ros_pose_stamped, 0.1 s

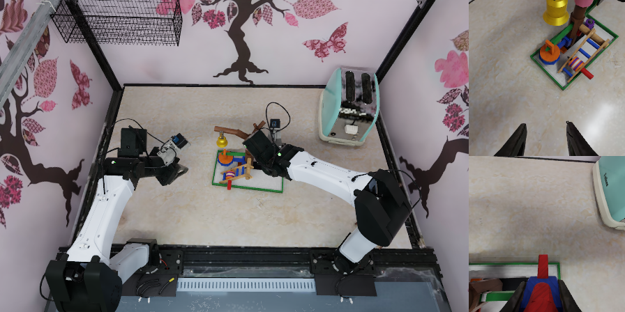R 345 -97 136, 70 -19 -69, -12 -98 14, 32. L 259 207 180, 43 -51 -74, -77 -64 0, 41. Camera -120 42 918, 49 0 -87, 0 -100 0
right_pose: {position: {x: 0.3453, y: -0.0973, z: 0.1362}, orientation: {x: 0.920, y: -0.029, z: 0.381, w: 0.089}}
right_gripper: {position: 0.0318}
left_pose: {position: {x: 0.2593, y: 0.2075, z: 0.1803}, orientation: {x: 0.845, y: -0.397, z: 0.324, w: 0.152}}
left_gripper: {position: 0.0413}

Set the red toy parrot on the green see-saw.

right_pose: {position: {x: 0.3454, y: -0.0974, z: 0.1332}, orientation: {x: 0.921, y: -0.029, z: 0.378, w: 0.090}}
right_gripper: {position: 0.0002}
left_pose: {position: {x: 0.2592, y: 0.2077, z: 0.1803}, orientation: {x: 0.846, y: -0.397, z: 0.323, w: 0.151}}
left_gripper: {position: 0.0411}
